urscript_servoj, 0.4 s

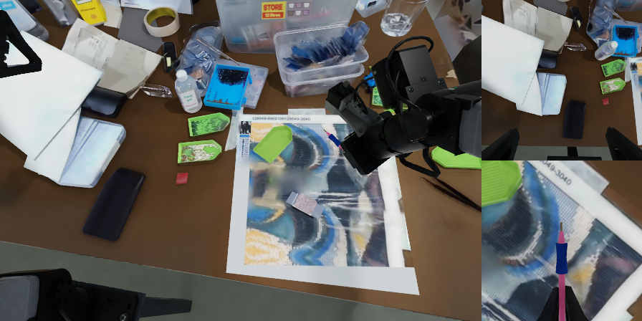R joints 24 102 63 -31 -7 -20, 342 -131 35, 26 26 -93, 70 -71 -1, 8. L joints 12 77 99 -85 6 11, 275 356 294, 44 0 -90, 1 -100 0, 92. Camera 60 -5 540, 42 14 -90, 16 -98 -8
servoj([0.4127, 1.7717, 1.1015, -0.5408, -0.1276, -0.3443]) # right
rq_move(233) # right
servoj([0.2116, 1.3489, 1.7243, -1.4833, 0.1024, 0.1849]) # left
rq_move(0) # left

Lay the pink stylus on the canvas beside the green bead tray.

servoj([0.4050, 1.8039, 1.0672, -0.4940, -0.1066, -0.3507]) # right
rq_move(180) # right
